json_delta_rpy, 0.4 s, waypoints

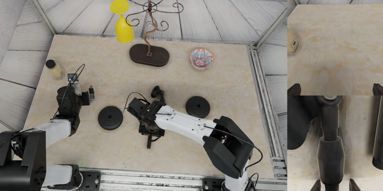R 213 7 19, -1 -1 -100, -11 -99 1, 38. L 380 340 78, 85 13 -51, 12 -99 -6, 96. Camera 15 41 829, 42 1 -91, 5 -100 1

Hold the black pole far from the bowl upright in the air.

{"right": {"position": {"x": 0.9, "y": 0.5, "z": -7.7}, "rotation": {"roll": 0.1, "pitch": -0.5, "yaw": -0.1}, "grip": 0.00}}
